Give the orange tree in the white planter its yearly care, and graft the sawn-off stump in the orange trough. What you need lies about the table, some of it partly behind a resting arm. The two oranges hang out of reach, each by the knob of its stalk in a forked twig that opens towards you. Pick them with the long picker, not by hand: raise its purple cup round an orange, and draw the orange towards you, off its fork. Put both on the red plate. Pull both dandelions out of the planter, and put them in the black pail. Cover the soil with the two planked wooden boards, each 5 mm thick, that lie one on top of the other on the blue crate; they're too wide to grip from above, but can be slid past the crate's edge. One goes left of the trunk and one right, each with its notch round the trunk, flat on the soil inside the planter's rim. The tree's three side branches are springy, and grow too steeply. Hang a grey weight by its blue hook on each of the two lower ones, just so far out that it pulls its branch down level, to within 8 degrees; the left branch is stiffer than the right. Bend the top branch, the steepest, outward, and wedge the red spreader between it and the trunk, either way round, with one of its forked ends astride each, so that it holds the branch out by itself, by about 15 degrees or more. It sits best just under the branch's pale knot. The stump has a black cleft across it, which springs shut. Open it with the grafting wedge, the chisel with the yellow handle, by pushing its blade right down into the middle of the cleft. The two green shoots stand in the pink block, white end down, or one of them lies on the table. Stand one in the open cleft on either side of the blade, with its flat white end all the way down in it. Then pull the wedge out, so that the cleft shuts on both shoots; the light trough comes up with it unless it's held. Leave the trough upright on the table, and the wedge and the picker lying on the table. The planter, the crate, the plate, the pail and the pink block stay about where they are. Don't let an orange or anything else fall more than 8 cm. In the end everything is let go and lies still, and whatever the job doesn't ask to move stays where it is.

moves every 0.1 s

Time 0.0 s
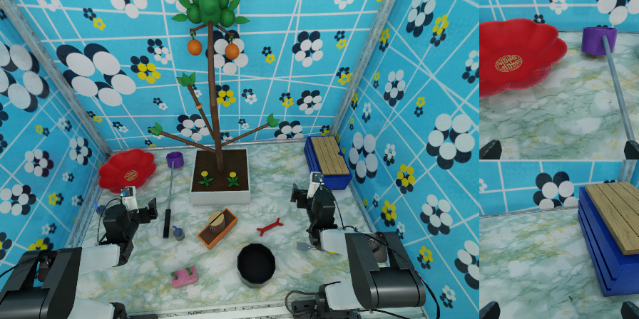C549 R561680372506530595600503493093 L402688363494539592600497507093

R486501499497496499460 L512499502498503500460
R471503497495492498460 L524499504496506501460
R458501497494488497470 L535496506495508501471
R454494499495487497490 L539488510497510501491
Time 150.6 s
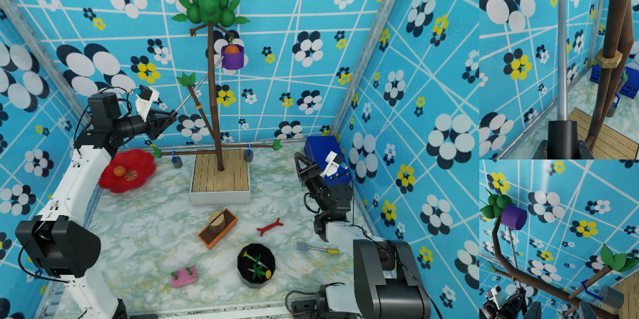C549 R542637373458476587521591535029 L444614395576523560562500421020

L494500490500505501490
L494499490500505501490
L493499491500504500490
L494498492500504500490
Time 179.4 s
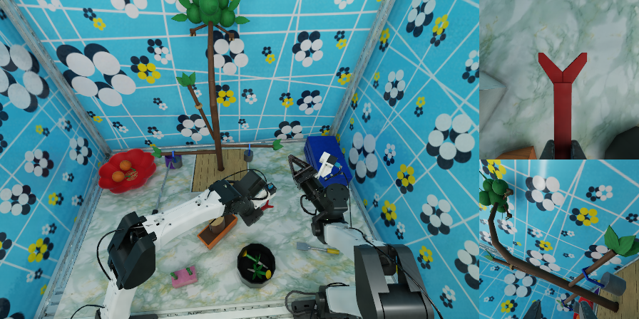C549 R536638371451480585523591534029 L509682344538589525554501416011

R465520479492488489500 L474444514514490484490
R464521478492488489500 L473444513514489484490
R464522478492488489500 L473443513514489484490
R464522478492488489500 L473444513513490484490
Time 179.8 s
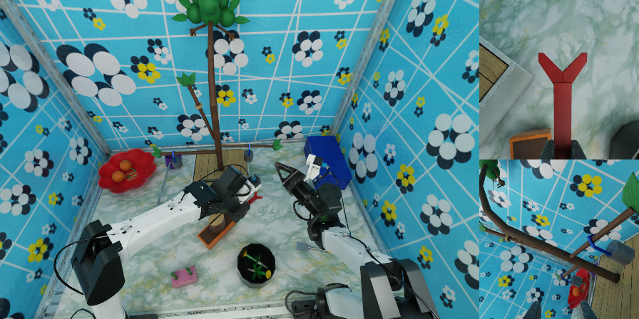C549 R524641365439489578527590533029 L499672345543583535562501422011

R464519477493488489500 L471445513513490484490
R464517477494488489500 L469446511513490485490
R465514477495488489500 L470449509513491486490
R464508477497488490500 L474451508513492487490
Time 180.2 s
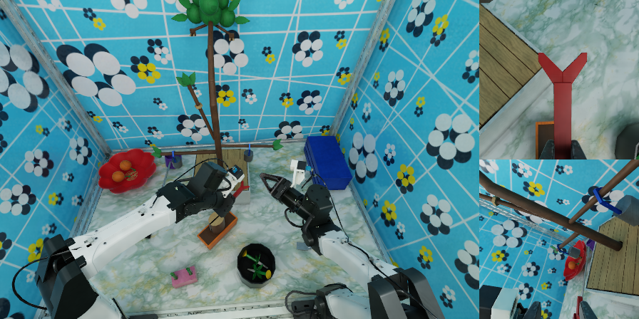C549 R512646357428500570531590531029 L489662347547576545569500428011

R466501480499489491500 L478456508512493488490
R469496483500490493500 L482462507511494490490
R479496489501494495500 L488469507509496491490
R484495491501495496500 L491473506509497492490
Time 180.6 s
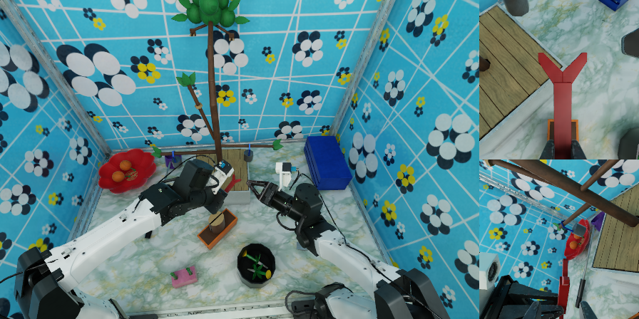C549 R502647352421506561533588534029 L484656348548572551573499432011

R486495492501496497500 L493475506508498493490
R486492493501496497500 L494475504508498493490
R487491494502497498500 L496473504508498493490
R490491495502497498500 L496474504508498493490
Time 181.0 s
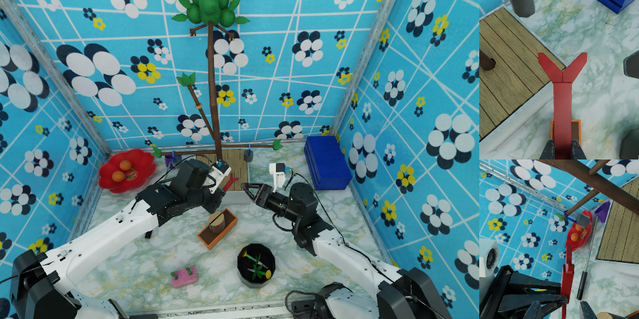C549 R498646350418508557533588535029 L482655349548571552574499433011

R492493496 L496475504508499494490
R493492497502498499500 L497477504507499494490
R492491496 L497478504507499494490
R491491496502498499500 L498478504507499494490
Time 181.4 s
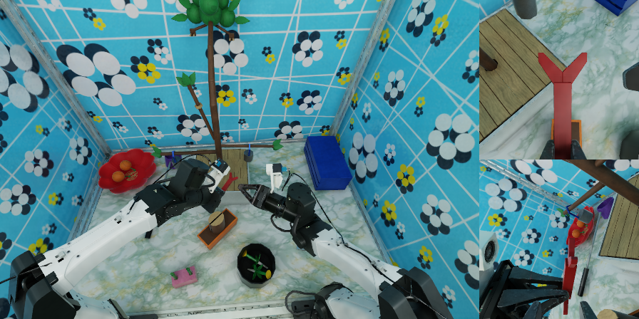C549 R495646348417509555533587536029 L482654349548570553574499433011

R493491498 L498478504507499494490
R496492500 L499479504507499495490
R499493501 L501485503505500496490
R499494501 L501494502
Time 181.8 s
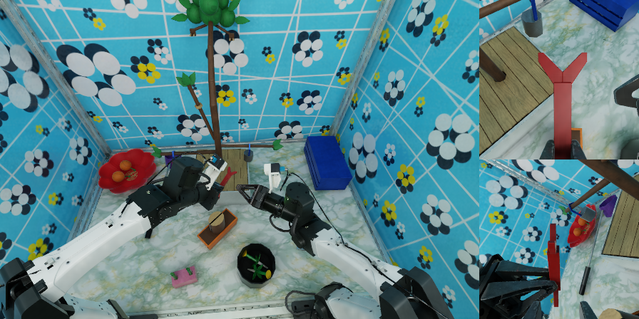C549 R494646348416509554533587536029 L481648350551564557575499434011

R499494501
R499493501 L500504500
R499494501 L500503500
R499496500 L501502500
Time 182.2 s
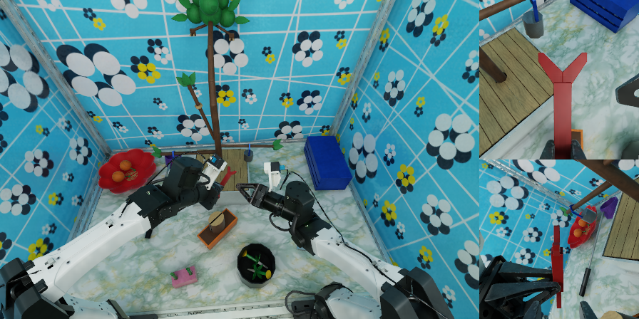C549 R494644348416509554533587537029 L481649350551564557575499434011

hold
hold
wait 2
R500498499
hold
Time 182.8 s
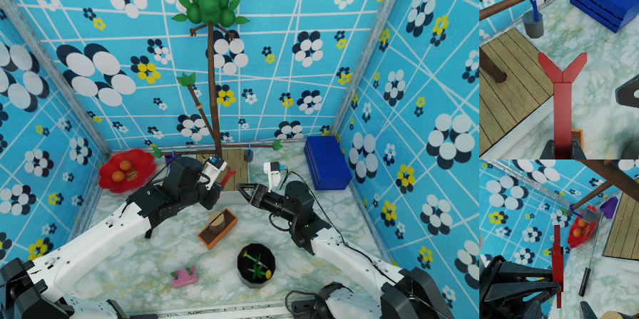C549 R494644348416509554534587537029 L481649350551564557575499434011

hold
hold
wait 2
R493499506501501501500
R487497512502502501500
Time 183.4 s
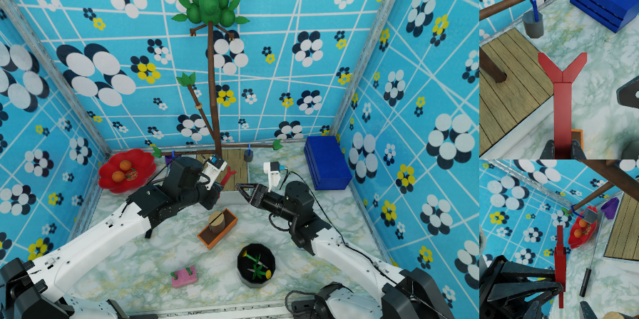C549 R493644348416509554534586538029 L481649350551564557575499434011

R481498516
R481500517501501500500
R483501514
R486500512
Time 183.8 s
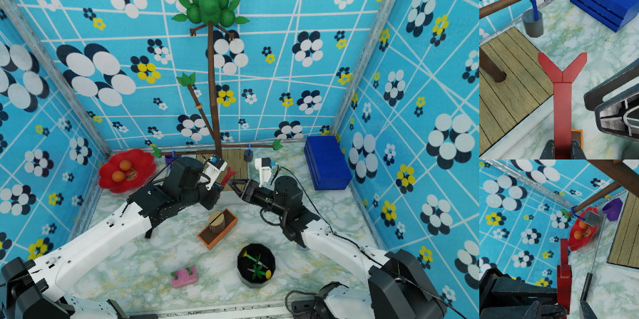C549 R487644352417510554534586537029 L481649350551564557575499434011

R489500509
R491501508
R491501508501500501500
R491501508
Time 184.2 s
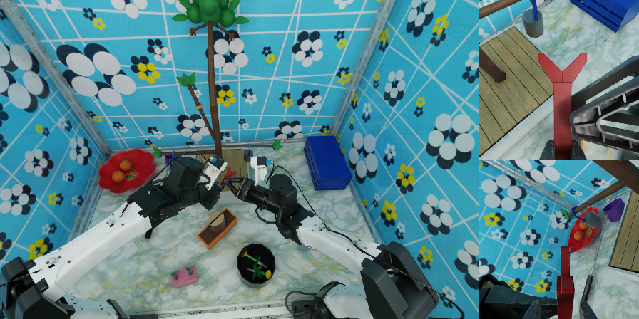C549 R484645354417510554535586537029 L481649350551564557575499434011

R491501507
R492501506
R494501505
R496500504
